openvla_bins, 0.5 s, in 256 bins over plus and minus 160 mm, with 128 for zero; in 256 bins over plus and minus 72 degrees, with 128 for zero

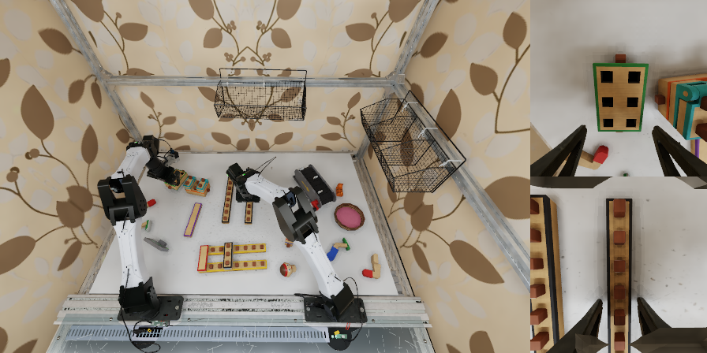R -70 97 1004, 2 31 95, 100 0 -2, 48. L -446 17 1020, 8 49 87, 93 28 -24, 90. Camera 867, 0 -63 -78

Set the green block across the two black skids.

128 128 128 128 128 128 131 129 133 137 128 128 128 243
